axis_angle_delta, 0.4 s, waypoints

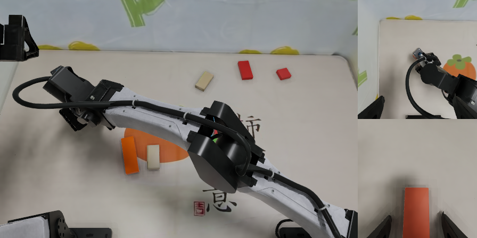R 336 297 15, 44 45 -78, 70 -71 -1, 66. L 275 319 310, 43 -3 -90, -2 -100 2, 92. Camera -3 45 619, 45 -1 -89, 0 -100 2

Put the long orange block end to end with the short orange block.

right position: -3.2 -4.0 5.9; rotation: -0.07 0.22 -0.97 8.0; gripper: 6.2
left position: 0.0 0.0 0.0
